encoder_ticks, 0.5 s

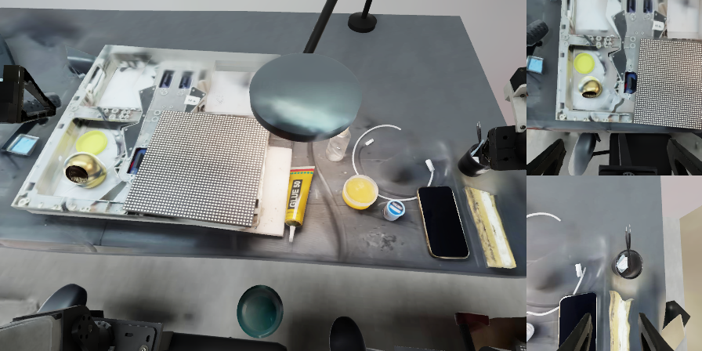R joints -5 80 62 -40 9 -12, 351 -367 162, 52 -20 -83, 0 -97 24, 44. L joints 14 77 98 -85 5 11, 271 362 303, 45 2 -89, 3 -100 -1, 93. Camera 49 9 566, 48 6 -87, 8 -100 -3
1994,2953,2759,1594,2151,1915,44,2206,2924,3165,1084,2108,2173,93

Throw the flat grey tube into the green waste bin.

1999,3001,2705,1748,2192,1887,44,2206,2924,3165,1084,2108,2173,93
